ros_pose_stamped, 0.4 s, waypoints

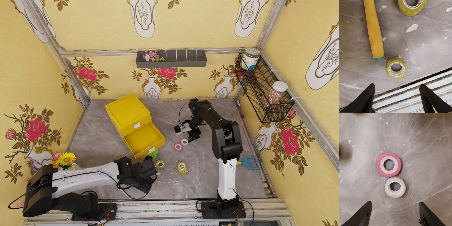R 372 -159 77, -11 33 -94, 94 33 0, 69. L 112 79 76, 16 -8 -98, -43 -90 1, 70. Camera -131 -62 885, 65 0 -76, -1 -100 -2
right_pose: {position: {x: 0.3723, y: -0.1593, z: 0.0768}, orientation: {x: -0.570, y: -0.803, z: -0.104, w: 0.143}}
right_gripper: {position: 0.0689}
left_pose: {position: {x: 0.1121, y: 0.0786, z: 0.0762}, orientation: {x: 0.972, y: -0.219, z: 0.086, w: 0.023}}
left_gripper: {position: 0.0701}

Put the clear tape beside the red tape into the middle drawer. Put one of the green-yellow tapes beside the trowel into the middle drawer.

right_pose: {position: {x: 0.3698, y: -0.1537, z: 0.0164}, orientation: {x: -0.570, y: -0.803, z: -0.104, w: 0.141}}
right_gripper: {position: 0.0688}
left_pose: {position: {x: 0.1165, y: 0.0761, z: 0.0142}, orientation: {x: 0.972, y: -0.220, z: 0.084, w: 0.019}}
left_gripper: {position: 0.0704}
